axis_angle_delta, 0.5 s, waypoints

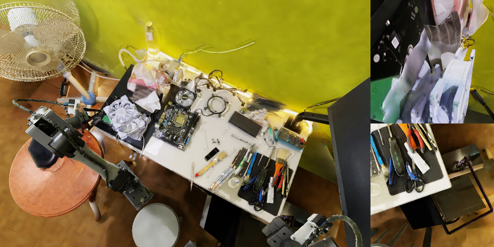R 272 -262 313, 47 2 -88, 0 -100 -2, 93. L 91 525 96, 91 -14 -40, 39 -7 92, 53. Camera 102 -20 1020, 24 26 -93, 73 -68 0

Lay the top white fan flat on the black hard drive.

right position: 0.0 0.0 0.0
left position: 4.3 -0.8 -0.4; rotation: -0.78 -0.45 0.45 1.9; gripper: 5.2
